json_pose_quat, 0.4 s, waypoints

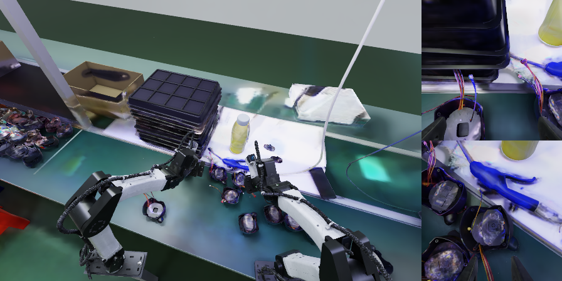R 326 -192 99, 60 23 -77, 36 -93 0, 33. L 403 63 98, 77 -21 -60, -27 -96 0, 93. Camera -100 -23 844, 65 1 -76, 5 -100 3
{"right": {"position": [0.326, -0.192, 0.099], "rotation": [0.060, -0.924, -0.173, -0.335], "gripper": 0.033}, "left": {"position": [0.403, 0.063, 0.098], "rotation": [0.060, 0.888, -0.120, 0.441], "gripper": 0.093}}

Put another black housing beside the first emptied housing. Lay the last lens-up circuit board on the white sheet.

{"right": {"position": [0.355, -0.181, 0.073], "rotation": [0.068, -0.915, -0.174, -0.358]}, "left": {"position": [0.401, 0.112, 0.067], "rotation": [0.046, 0.900, -0.079, 0.426], "gripper": 0.094}}
